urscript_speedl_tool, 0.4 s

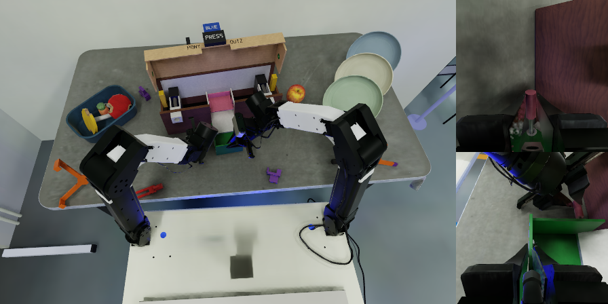R -2 755 429, -70 71 -13, -19 0 98, 4. L -125 797 498, -14 67 73, -12 -74 66, 14. Camera 819, -1 88 47, 100 1 0

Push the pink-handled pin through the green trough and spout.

speedl(in_tool([0.000, 0.000, 0.000, 0.00, 0.00, 0.00]), a=5) # right
rq_move(255) # right
speedl(in_tool([-0.026, 0.000, 0.000, 0.00, 0.00, 0.00]), a=5) # left
rq_move(231) # left
